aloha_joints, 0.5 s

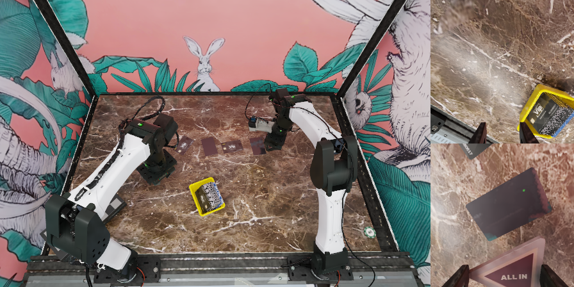R joints 12 129 111 -68 -7 -57, 443 -194 59, 4 14 -99, 93 -37 -1, 63. L joints -23 89 81 -82 0 -66, 245 199 158, -2 1 -100, 68 -73 -1, 30. Camera -93 42 893, 54 -2 -84, -1 -100 1
[-0.408, 1.561, 1.408, -1.429, -0.001, -1.157, 0.32, 0.206, 2.248, 1.945, -1.191, -0.127, -0.995, 0.66]

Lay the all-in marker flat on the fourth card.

[-0.408, 1.561, 1.408, -1.429, -0.001, -1.157, 0.32, 0.207, 2.249, 1.952, -1.187, -0.143, -0.996, 0.59]
